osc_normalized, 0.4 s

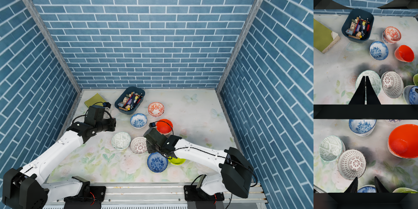R 227 -37 113, 47 32 -82, 34 -93 -16, 39. L 324 176 178, 62 -27 -73, -20 -96 19, 3. Camera -127 -58 883, 64 -1 -77, -1 -100 0

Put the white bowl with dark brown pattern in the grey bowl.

[0.000, 0.000, 0.000, 0.000, 0.000, 0.000, 0.14, -0.233, 0.123, -0.174, -0.003, -0.048, 0.032, 0.42]
